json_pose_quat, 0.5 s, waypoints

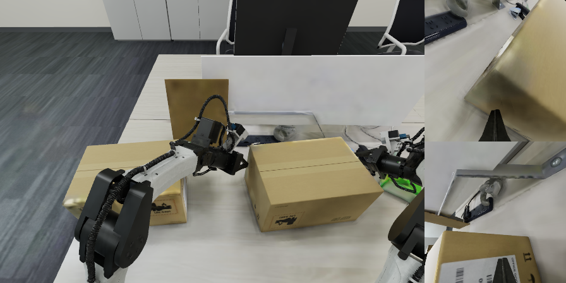R 514 -449 125, 72 54 -44, 0 -63 -77, 0. L 468 -84 127, 28 -76 -58, -70 -58 42, 0. Camera 4 -4 693, 71 3 -71, 3 -100 -1
{"right": {"position": [0.514, -0.449, 0.125], "rotation": [0.395, -0.832, 0.165, -0.352], "gripper": 0.000}, "left": {"position": [0.468, -0.084, 0.127], "rotation": [0.352, 0.838, -0.297, 0.293], "gripper": 0.000}}

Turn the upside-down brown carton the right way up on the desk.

{"right": {"position": [0.511, -0.391, 0.132], "rotation": [0.526, -0.792, 0.191, -0.243]}, "left": {"position": [0.461, -0.121, 0.140], "rotation": [0.383, 0.809, -0.331, 0.299]}}
